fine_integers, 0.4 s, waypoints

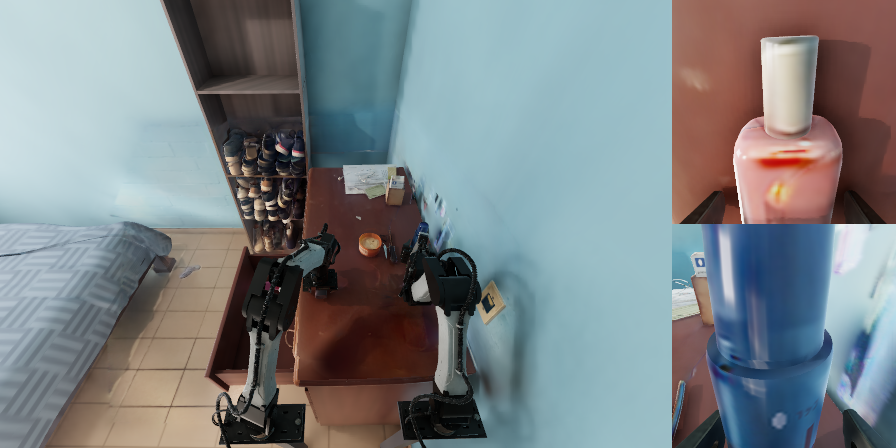R 532 -289 75, 93 -37 -7, -37 -93 1, 69. L 378 90 14, 5 1 -100, 2 -100 -1, 71. Camera -96 43 839, 70 -1 -72, -2 -100 0
53188,-28943,7478,20857,-3881,19405,6905,37841,9012,1356,-31323,-236,-771,7083

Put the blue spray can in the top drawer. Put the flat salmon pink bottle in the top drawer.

53403,-28653,7484,21002,-3637,19552,4352,38424,8865,1138,-31353,-102,-1197,4448
